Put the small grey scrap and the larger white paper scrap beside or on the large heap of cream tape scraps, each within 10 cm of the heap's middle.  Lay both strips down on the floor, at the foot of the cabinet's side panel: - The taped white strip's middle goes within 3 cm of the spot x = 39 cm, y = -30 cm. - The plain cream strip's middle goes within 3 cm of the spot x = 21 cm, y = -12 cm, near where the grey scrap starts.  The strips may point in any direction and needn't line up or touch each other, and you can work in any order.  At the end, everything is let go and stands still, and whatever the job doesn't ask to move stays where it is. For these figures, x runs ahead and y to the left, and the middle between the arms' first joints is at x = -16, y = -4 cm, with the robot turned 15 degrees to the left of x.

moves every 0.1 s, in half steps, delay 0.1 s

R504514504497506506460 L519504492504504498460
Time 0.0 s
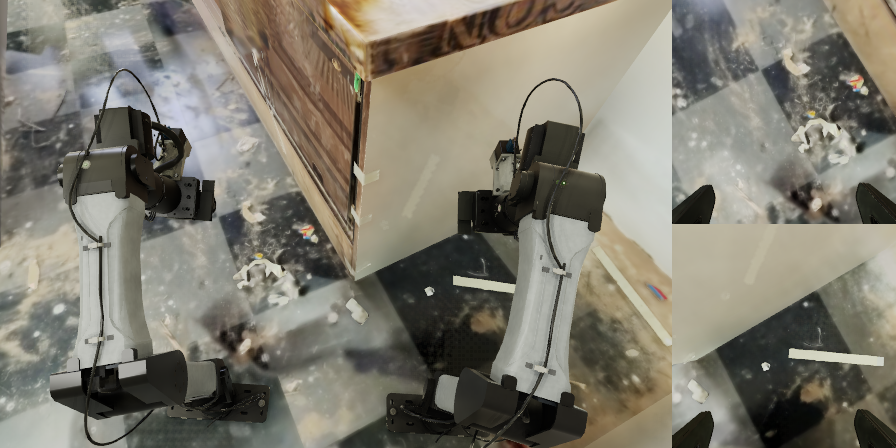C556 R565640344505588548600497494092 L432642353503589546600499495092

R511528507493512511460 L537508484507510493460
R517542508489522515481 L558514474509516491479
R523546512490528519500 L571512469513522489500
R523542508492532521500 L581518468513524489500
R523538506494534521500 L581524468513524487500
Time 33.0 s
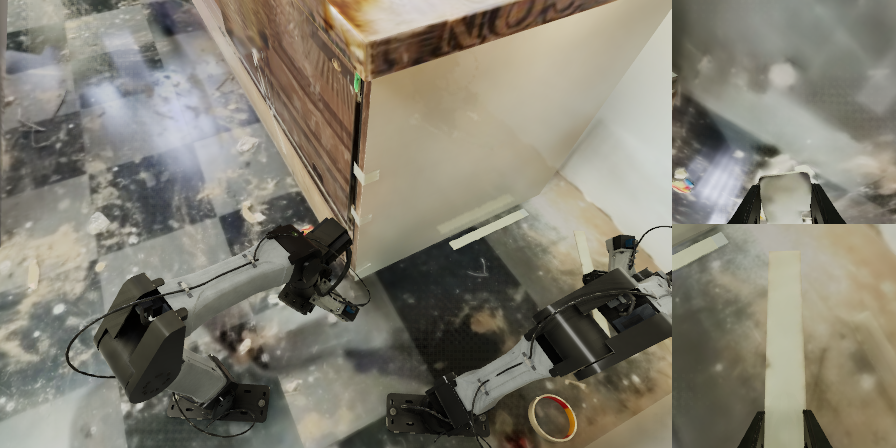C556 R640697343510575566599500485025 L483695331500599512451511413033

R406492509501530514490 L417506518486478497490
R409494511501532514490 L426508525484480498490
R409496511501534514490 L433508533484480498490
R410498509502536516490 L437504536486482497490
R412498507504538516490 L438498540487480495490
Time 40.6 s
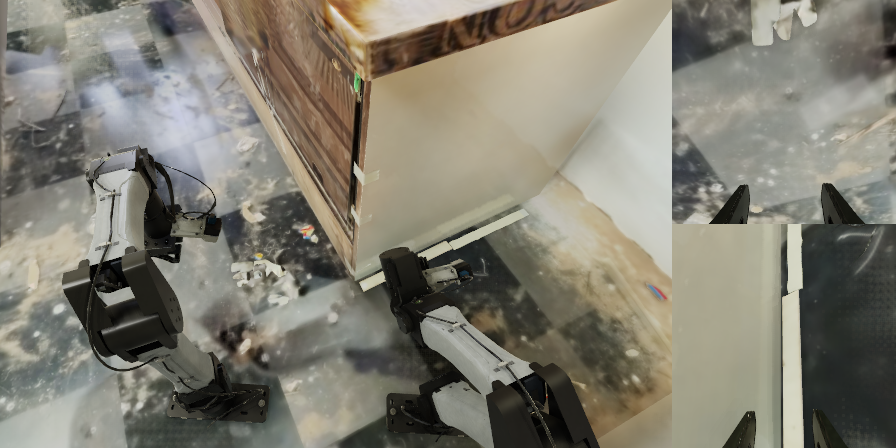C556 R547695349534561571536562430038 L414679349500600498511498401048

R504494500
R504494502
R504496502
R504496502
R504496500
R504496500
R504496500
R504496500
R504496500
R504498500
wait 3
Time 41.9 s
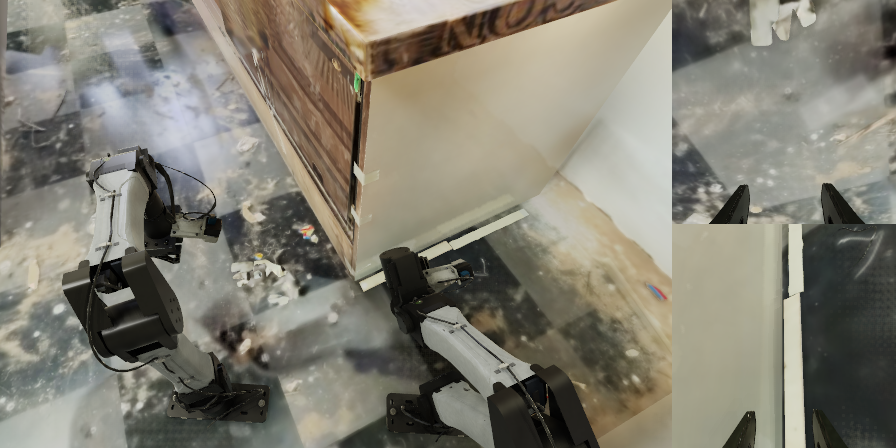C556 R548694349535560572535562430038 L415679349500600498511498401048

hold
hold
hold
hold
hold
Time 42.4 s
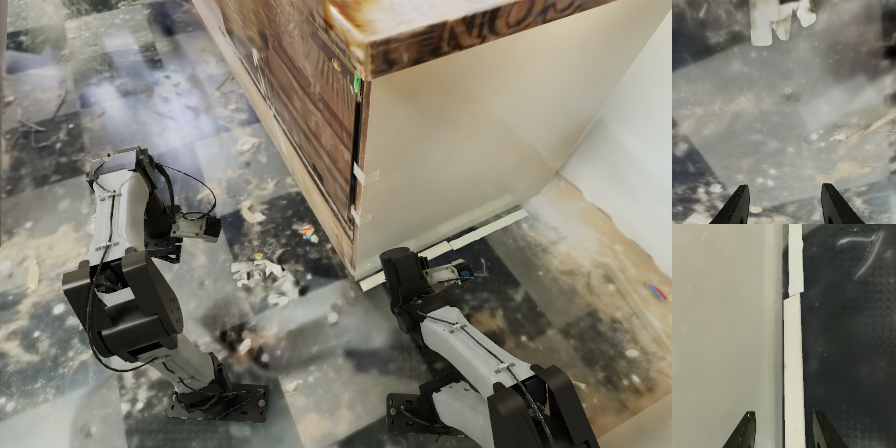C556 R548694349535560571535562430038 L415679349500600498511498401048

done
